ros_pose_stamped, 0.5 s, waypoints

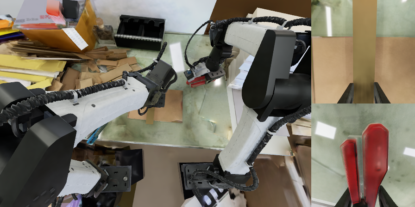R 391 -229 36, -3 -1 -100, 96 30 -3, 39. L 292 13 42, 34 -4 -94, -11 -99 0, 29. Camera 52 8 569, 39 -2 -92, -3 -100 0
right_pose: {position: {x: 0.3912, y: -0.2285, z: 0.0361}, orientation: {x: -0.594, y: -0.805, z: 0.011, w: 0.008}}
right_gripper: {position: 0.0392}
left_pose: {position: {x: 0.2924, y: 0.0131, z: 0.0423}, orientation: {x: 0.983, y: -0.053, z: 0.175, w: 0.012}}
left_gripper: {position: 0.0288}

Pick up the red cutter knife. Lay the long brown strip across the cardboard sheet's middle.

right_pose: {position: {x: 0.3956, y: -0.2283, z: 0.0082}, orientation: {x: -0.593, y: -0.805, z: 0.003, w: -0.003}}
right_gripper: {position: 0.0000}
left_pose: {position: {x: 0.2892, y: 0.0115, z: 0.0156}, orientation: {x: 0.985, y: -0.055, z: 0.165, w: 0.009}}
left_gripper: {position: 0.0240}
